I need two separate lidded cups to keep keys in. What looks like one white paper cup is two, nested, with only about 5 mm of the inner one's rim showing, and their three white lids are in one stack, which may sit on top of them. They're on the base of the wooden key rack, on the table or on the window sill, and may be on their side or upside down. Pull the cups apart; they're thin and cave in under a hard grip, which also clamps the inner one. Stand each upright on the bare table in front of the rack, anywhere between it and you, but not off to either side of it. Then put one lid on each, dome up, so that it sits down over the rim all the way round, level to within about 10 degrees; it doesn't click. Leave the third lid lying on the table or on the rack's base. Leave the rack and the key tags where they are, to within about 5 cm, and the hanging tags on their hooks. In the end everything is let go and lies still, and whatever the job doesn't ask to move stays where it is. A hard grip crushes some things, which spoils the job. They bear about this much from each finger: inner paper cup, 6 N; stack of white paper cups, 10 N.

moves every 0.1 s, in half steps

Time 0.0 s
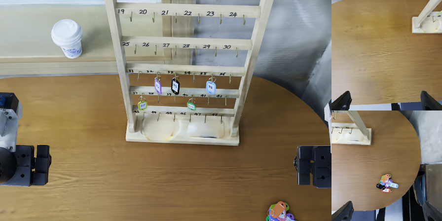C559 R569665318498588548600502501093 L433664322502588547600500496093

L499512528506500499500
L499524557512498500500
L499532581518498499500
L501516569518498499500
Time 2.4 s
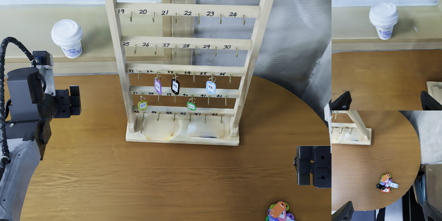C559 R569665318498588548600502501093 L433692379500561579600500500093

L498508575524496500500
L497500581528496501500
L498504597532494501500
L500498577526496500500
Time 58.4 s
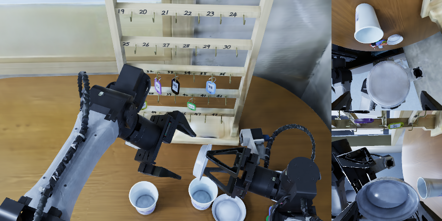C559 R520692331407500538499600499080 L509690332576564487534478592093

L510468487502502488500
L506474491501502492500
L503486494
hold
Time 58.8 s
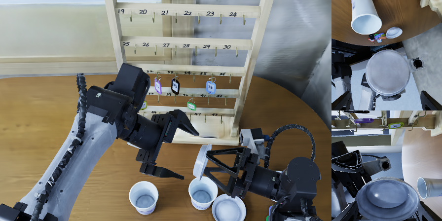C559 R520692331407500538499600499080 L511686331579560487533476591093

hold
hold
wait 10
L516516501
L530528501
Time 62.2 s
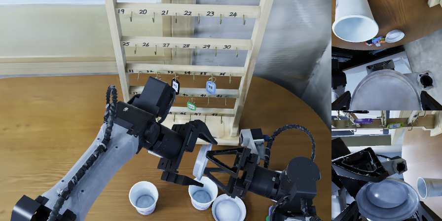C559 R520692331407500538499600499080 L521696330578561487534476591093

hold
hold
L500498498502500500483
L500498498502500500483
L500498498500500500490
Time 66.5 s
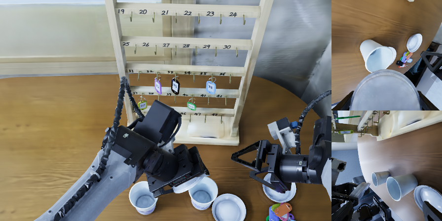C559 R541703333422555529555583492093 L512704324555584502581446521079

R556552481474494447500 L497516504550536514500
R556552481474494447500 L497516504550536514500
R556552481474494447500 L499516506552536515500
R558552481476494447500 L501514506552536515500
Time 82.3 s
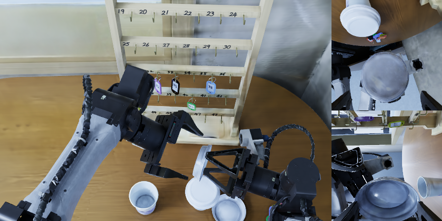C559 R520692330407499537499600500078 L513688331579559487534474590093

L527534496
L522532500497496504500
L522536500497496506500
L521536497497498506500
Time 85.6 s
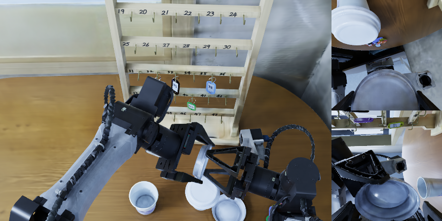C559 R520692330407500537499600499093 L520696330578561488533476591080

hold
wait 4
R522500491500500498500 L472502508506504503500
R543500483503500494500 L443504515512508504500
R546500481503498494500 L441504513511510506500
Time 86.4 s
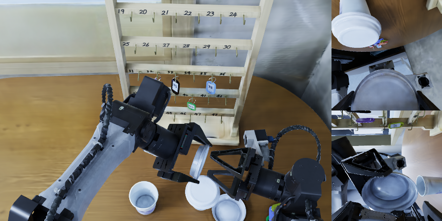C559 R523691329408500538500600501093 L517697331578562488535474590080

R531504485504496490500 L444504507521516509500
R512512486502494488500 L461502492530524515500
R506510491503494484500 L466502484538530518500
R507504495505494483500 L467500480543532519500
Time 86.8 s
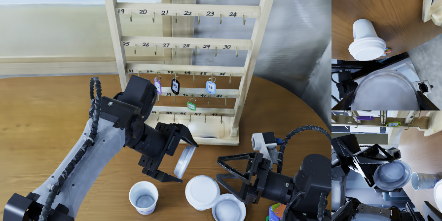C559 R526692327407505537507600503093 L510700332572568488544468584080

R511504498505496481500 L465496478547532520500
R513510494503496480500 L461492475547534520500
R514514490503496480500 L463488478549534520500
R514514490504496478500 L462490482549534520500
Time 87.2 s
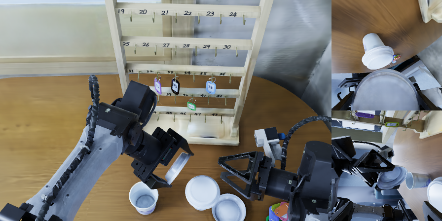C559 R528691327407512535516598508093 L505702329563577492559459569080

R516512486507496473500 L461494479549534520500
R518510487509496467500 L462494484549534520500
R521512483511494459500 L463494488551534521500
R524516480511494455500 L465492492553534521500
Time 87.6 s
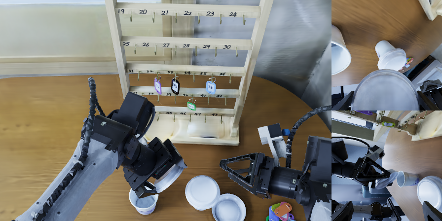C559 R530690326409524535531593517093 L500705326554584497573454551080

R526520476510494451500 L465492492553534521500
R529522474510492449500 L464490496554534519500
R531518475512492449500 L466490498556534519500
R530510477515492448500 L467490501556534519500
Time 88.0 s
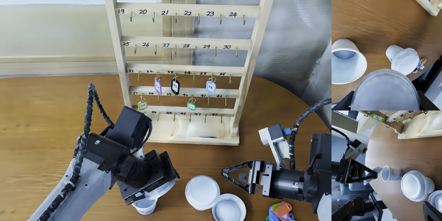C559 R533692324415540534549584524093 L495707323547588506582454533080

R532508479515492448500 L469490501556534519500
R532508481515494448500 L469488503556532519500
R533506483515494448500 L469488505555532521500
R533508481515494448500 L469488505555532521500
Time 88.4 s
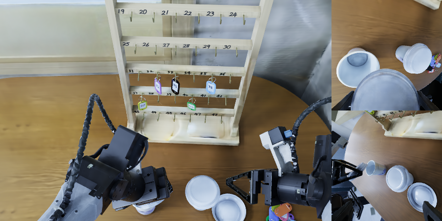C559 R538693321428559538570563534093 L490709320540590518591458507080

R533504483515492448500 L470488507555534521500
R531504485517492448500 L468488507556534519500
R531502487517492448500 L470486509556534519500
R533502487517494448500 L472484510556532519500
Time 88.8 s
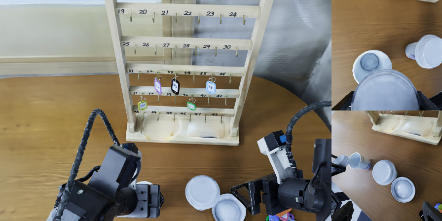C559 R541693318443571542581540542093 L485711317535589530594468485080

R534504487515494448500 L474482510558532520500
R534506487515494448500 L474482510558532520500
R535510485513496447500 L474480512557532522500
R535512485512496449500 L477478515556532519500
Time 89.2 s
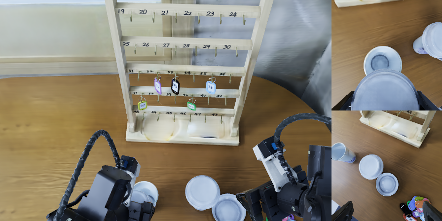C559 R545692316460578548586514549093 L480713315532585542592482466080

R530514489506498461500 L485476518544524515500
R523514496502500476500 L493480519537518510500
R516512501498502486500 L498484524529512507500
R508510499497502493500 L499490520526510504500
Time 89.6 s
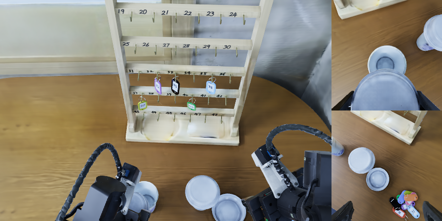C559 R547693315470581550587502550093 L479715315532581548589491456080

R504508501 L499490520524508504500
R502506500 L499488520524508502500
R500506500 L499486520524506502500
R500504500 L499480520522506500500
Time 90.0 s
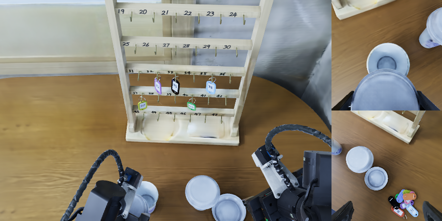C559 R548693315471582550587501549093 L479718315532581550588495453080

R500504500 L501474518520504499500
L501472518518502499500
L503472517516502499500
L499474516514500498500
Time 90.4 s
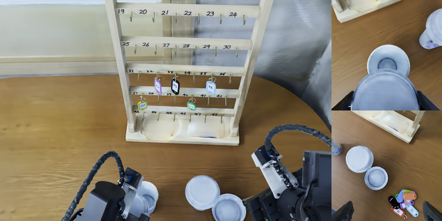C559 R548694315471582550587501549093 L479717316532579552588496452080

L499476516514500498500
L500480512512500498500
L501486508508500499500
L499494504
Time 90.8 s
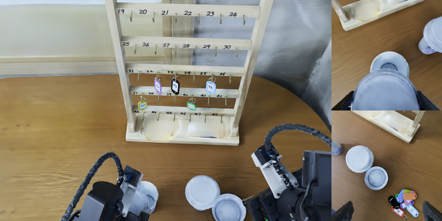C559 R548694315471582549587501549093 L479714317533576556587498451080

hold
hold
hold
L510506512503502496500
L518510523507502495500
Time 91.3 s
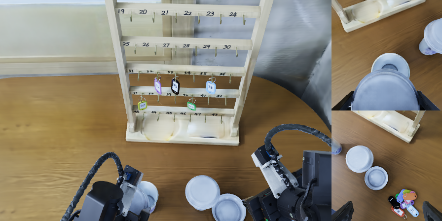C559 R548694315471582549587501549093 L479714318533575557587499451080

L519512521505502497500
L521510522505502495500
L520504524507502495500
L520506524507502495500
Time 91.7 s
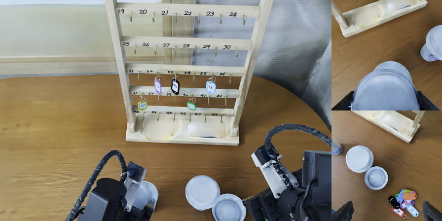C559 R548694315471582549587501549093 L481716322534573559587499451080

L518506515505502497500
L514506512505502497500
L514504512505502497500
L514508514
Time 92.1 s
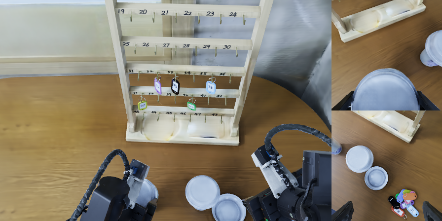C559 R548694315471582549587501549093 L483716324536571561587499451080

L516510515503502496500
L516510513
L513506508
L510504504
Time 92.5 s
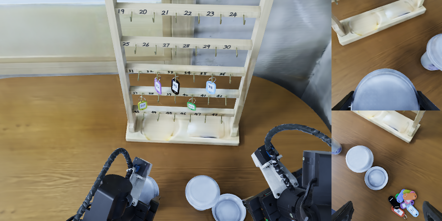C559 R548694315471582549587501549093 L484717326536569562587499450080

L506504501
L504506499
L504506499
L504508499
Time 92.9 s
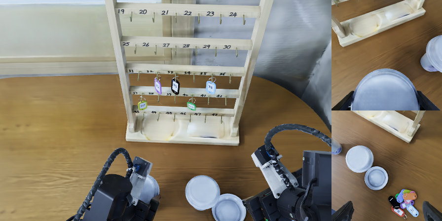C559 R548694315471582549587501549093 L485717326537569562587499450080

L505508497
L505506497
L502502498
hold
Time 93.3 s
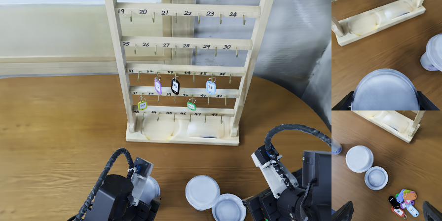C559 R548694315471582549587501550093 L485718326537570562587499450080

hold
L502500498
L505500497500502500500
L505500497
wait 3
L500510498498502502500
L500518498495500503500
L498522498493500503500
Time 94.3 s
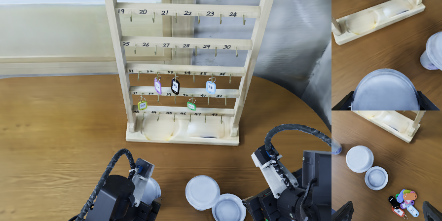C559 R548694315471582549587501550093 L485719326537571560586499449080

L498516498
L498514498496500501500
L498514500496500501500
L498518500493500503500
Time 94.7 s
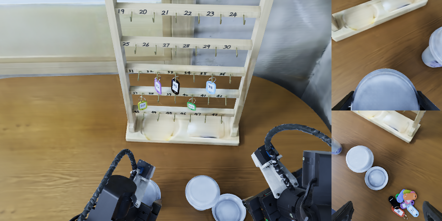C559 R548694315471582549587501550093 L485722325536573559586499449080

L498520498493500503500
L500512498
L500506500
hold
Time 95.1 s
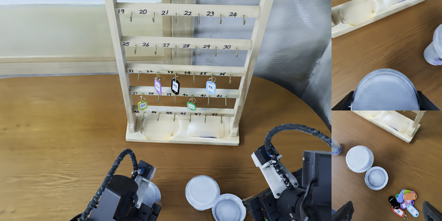C559 R548694315471582549587501550093 L485724325535574557586499449080

hold
hold
L500500500500500500514
L500500500500500500514
L500500500500500500509
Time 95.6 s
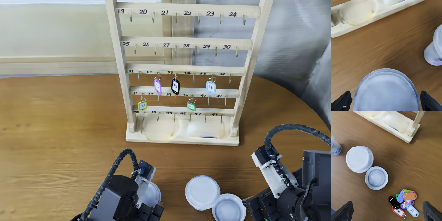C559 R548694315471582549587501550093 L485724325535574557586499449092

hold
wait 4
L482468475
L464436449
L432412446493500503500
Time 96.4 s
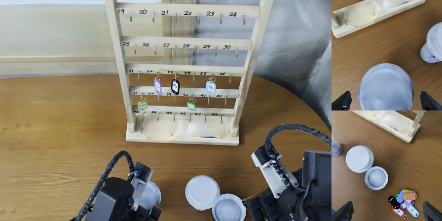C559 R548694315471582549587501550093 L483717322536572559586498449093

L410410455487502508500
L389428472475502514500
L389438472471508517500
L394442464469514515500
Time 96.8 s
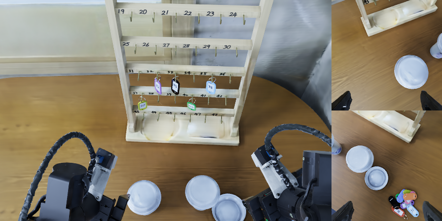C559 R548694315471582549587501550093 L464702323529576558590499455093

L401438461469518513500
L442462460474520508500
L482486461481522505500
L513506460486520502500
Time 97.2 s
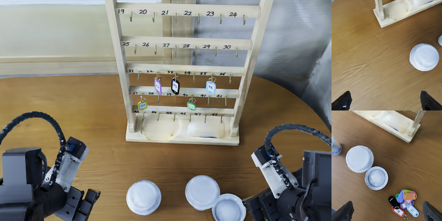C559 R548694315471582549587501550093 L453696321527583550588500453093

L513502472490514498500
L509496481494508499500
L508494487496506497500
L505492493
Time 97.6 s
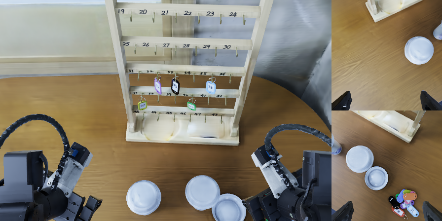C559 R548694315471582549587501550093 L454697318529584545586498449093

L505490497
L502492500
L500496502
L500498502
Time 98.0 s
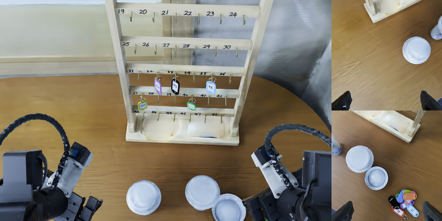C559 R548694315471582549587501550093 L454696318530584545586497449093

hold
hold
hold
hold
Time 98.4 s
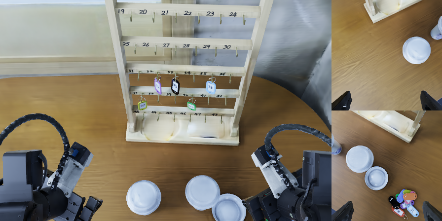C559 R548694315471582549587501550093 L454696318530584545586497449093

hold
hold
hold
hold
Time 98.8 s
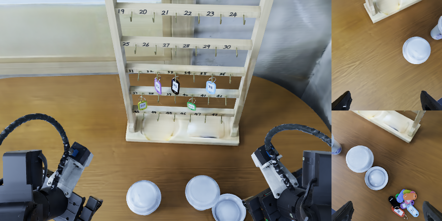C559 R548694315471582549587501550093 L454696318530584545586497449093

hold
hold
hold
hold
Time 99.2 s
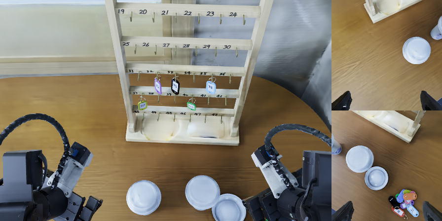C559 R548694315471582549587501550093 L454696318530584545586497449093

done
